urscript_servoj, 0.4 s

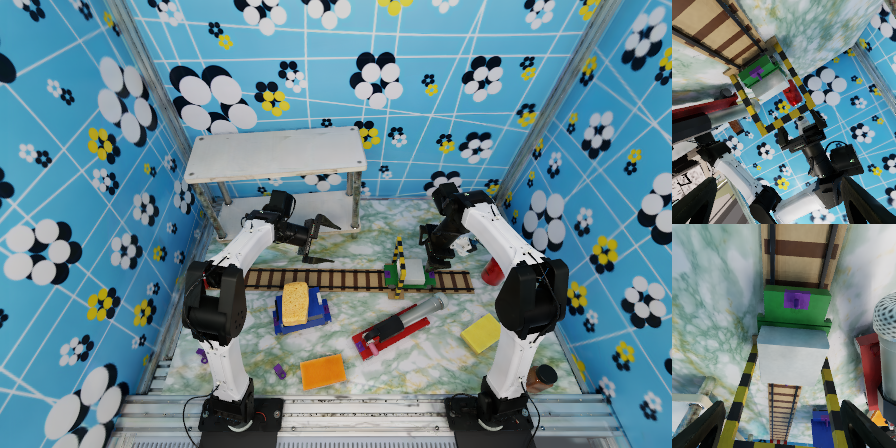R joints 11 112 102 -74 -13 99, 379 -194 143, 5 24 -97, -100 -3 -6, 88. L joints -11 109 87 -42 61 -85, 387 75 193, 3 -90 -44, 84 -21 49, 92. Camera -115 62 894, 64 1 -77, 0 -100 -1
servoj([0.1854, 1.9596, 1.7736, -1.2953, -0.2238, 1.7348]) # right
rq_move(17) # right
servoj([-0.1979, 1.9075, 1.5245, -0.7362, 1.0674, -1.4880]) # left
rq_move(7) # left

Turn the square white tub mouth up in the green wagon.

servoj([0.2045, 1.9804, 1.7464, -1.2765, -0.2520, 1.8139]) # right
rq_move(16) # right
rq_move(6) # left
